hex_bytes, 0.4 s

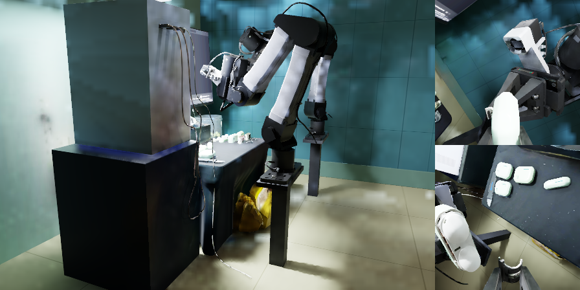R 102 51 1252, -40 74 -54, -2 58 81, 18. L 66 33 1193, 22 -9 97, 43 -88 -18, 20. Camera 270, 0 21 98, 100 0 0

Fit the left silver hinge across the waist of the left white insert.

7FC80380E7F97F7805D3680C7FA80180780E7F1E64
